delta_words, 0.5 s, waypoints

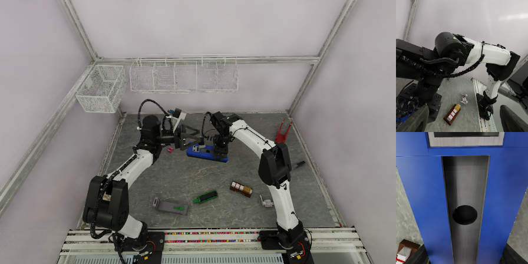R 87 793 499, -22 98 -3, 5 4 100, 72. L -9 572 444, 100 0 4, 4 -50 -86, 85. Camera 881, -1 78 63, 100 1 0

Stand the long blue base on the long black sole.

R right 7 down 37 near 14 tipaway 3 ccw 3 tipright 13 close 40 L near 1 tipaway 0 open 1
